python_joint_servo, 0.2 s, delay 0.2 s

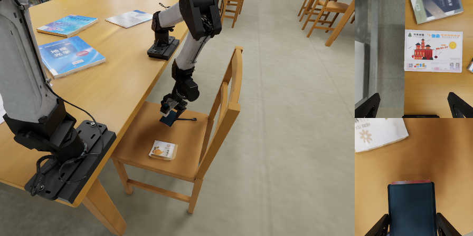R joints 135 153 35 32 20 56, -103 -119 -228, 21 29 -93, 96 -24 14, 65. L joints 14 77 97 -84 7 11, 272 358 310, 45 0 -89, 2 -100 1, 95. Camera -289 466 391, 17 -67 -72, -96 -28 3
right.servo_j([2.348, 2.679, 0.614, 0.556, 0.357, 0.984])
right.gripper.move(0.065)
left.servo_j([0.246, 1.340, 1.687, -1.462, 0.116, 0.192])
left.gripper.move(0.095)

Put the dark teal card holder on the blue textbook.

right.servo_j([2.430, 2.210, 0.667, -0.117, 0.382, 1.069])
right.gripper.move(0.047)
